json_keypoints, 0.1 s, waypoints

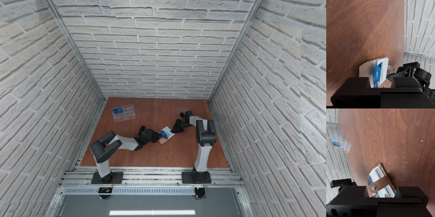R 339 -155 40, 9 76 -64, -13 -63 -77, 19. L 294 -62 54, 64 -55 -54, 41 -35 84, 13. Camera -118 -52 935, 62 -2 -78, -1 -100 2
{"right": {"points": [328.2, -246.6, 117.5, 341.7, -143.0, 55.3, 336.7, -167.5, 25.6]}, "left": {"points": [217.2, 3.8, 118.4, 301.0, -67.8, 68.1, 287.5, -56.3, 40.2]}}

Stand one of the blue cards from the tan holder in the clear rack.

{"right": {"points": [328.5, -246.9, 117.6, 342.1, -142.7, 56.4, 337.0, -167.8, 25.6]}, "left": {"points": [213.3, 5.9, 108.4, 296.0, -65.3, 55.7, 281.7, -52.9, 27.5]}}
